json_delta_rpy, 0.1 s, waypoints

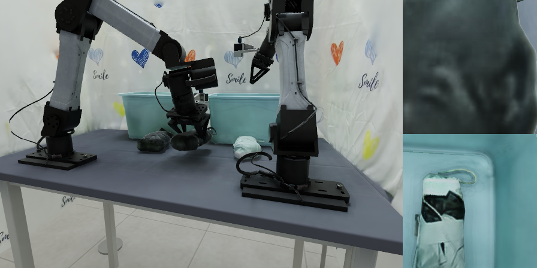R 418 -179 236, 14 44 -89, 97 9 20, 76. L 151 -41 65, 40 -8 -91, -18 -98 0, 63. Camera -478 -276 214, 93 31 -21, 32 -95 0

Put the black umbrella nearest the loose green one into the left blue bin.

{"right": {"position": {"x": 0.1, "y": -0.2, "z": -0.5}, "rotation": {"roll": 0.0, "pitch": -0.2, "yaw": 0.1}}, "left": {"position": {"x": 2.1, "y": 1.1, "z": -0.8}, "rotation": {"roll": 0.3, "pitch": -0.7, "yaw": 0.5}, "grip": 0.25}}
